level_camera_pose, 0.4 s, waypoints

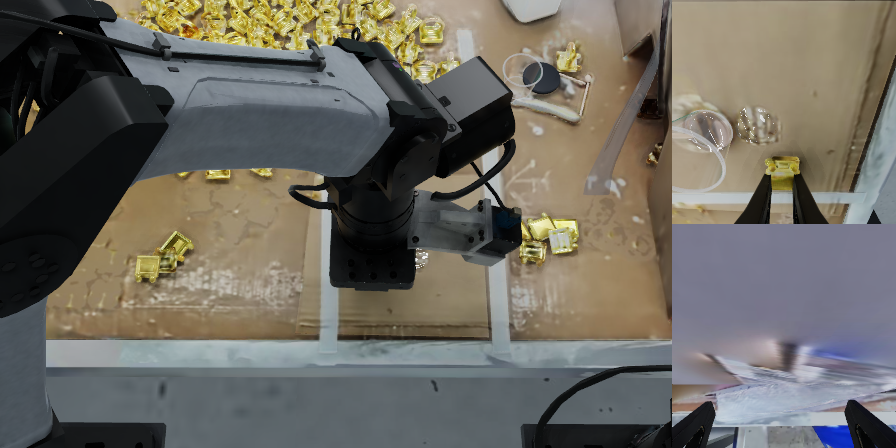R 530 480 216, 3 56 83, 100 -4 -1, 94. L 25 700 292, 0 100 0, -4 0 -100, 17. Camera 721, -1 90 43, 100 1 0
R632620304503556583600496499094 L506675323500600500496500400017

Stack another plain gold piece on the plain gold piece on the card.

R632620304503556583600497499095 L507675323501600500494500400013
